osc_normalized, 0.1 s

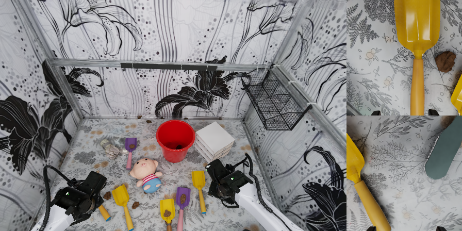R 197 -249 123, 23 -13 -97, -44 -90 2, 52. L 159 301 121, 24 24 -94, 70 -72 -1, 41. Camera -59 -12 893, 68 -4 -73, -3 -100 3

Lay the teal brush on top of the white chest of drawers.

[0.039, -0.076, 0.010, 0.002, -0.031, -0.127, -0.27, 0.000, 0.000, 0.000, 0.000, 0.000, 0.000, 0.11]
